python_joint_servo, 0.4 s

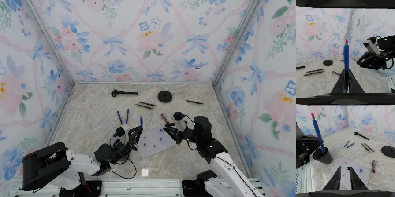R joints 18 46 32 -12 -36 -8, 233 -123 215, 50 79 -36, 80 -58 -14, 23. L joints -62 82 15 81 -17 -7, 215 9 238, 69 -68 23, -72 -67 19, 9. Camera -126 -18 888, 63 -1 -78, -1 -100 1
right.servo_j([0.320, 0.804, 0.557, -0.212, -0.627, -0.134])
right.gripper.move(0.023)
left.servo_j([-1.078, 1.433, 0.264, 1.415, -0.289, -0.116])
left.gripper.move(0.009)

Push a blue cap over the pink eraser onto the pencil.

right.servo_j([0.240, 0.990, 0.421, -0.016, -0.731, -0.339])
right.gripper.move(0.024)
left.gripper.move(0.000)
